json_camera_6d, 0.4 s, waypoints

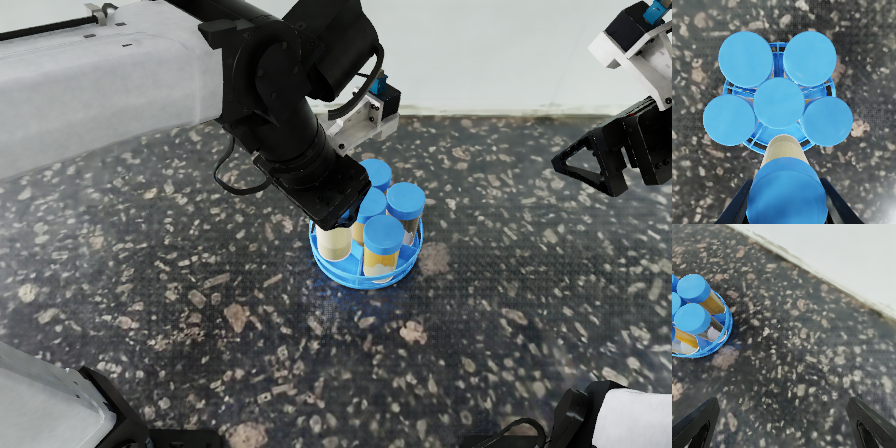R 273 -84 492, -37 0 93, 83 -45 33, 94. L -3 -20 515, 27 39 88, 67 58 -46, 48. Camera 547, -1 -59 -81
{"right": {"position": [0.273, -0.084, 0.492], "rotation": [-0.423, -0.891, -0.165, 0.827, -0.454, 0.331], "gripper": 0.094}, "left": {"position": [-0.003, -0.020, 0.515], "rotation": [0.693, -0.713, 0.106, 0.670, 0.583, -0.460], "gripper": 0.048}}

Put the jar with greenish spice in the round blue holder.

{"right": {"position": [0.273, -0.084, 0.492], "rotation": [-0.423, -0.891, -0.165, 0.827, -0.454, 0.333], "gripper": 0.094}, "left": {"position": [-0.003, -0.022, 0.519], "rotation": [0.697, -0.710, 0.101, 0.671, 0.597, -0.440], "gripper": 0.003}}
